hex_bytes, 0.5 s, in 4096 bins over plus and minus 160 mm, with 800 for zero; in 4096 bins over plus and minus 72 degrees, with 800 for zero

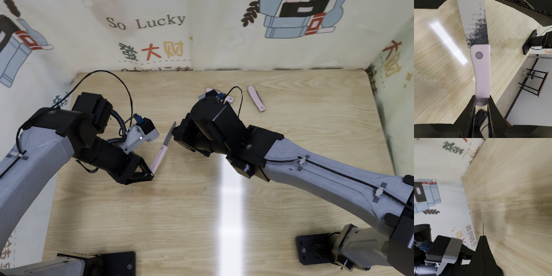R -76 573 194, -71 63 33, 59 78 -20, 1. L -146 592 92, 58 79 -22, 65 -60 -46, 21. Camera 705, 0 95 30, 100 0 0

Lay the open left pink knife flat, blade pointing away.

8047F68057FE80A800FFF8017FB800800800800F2C
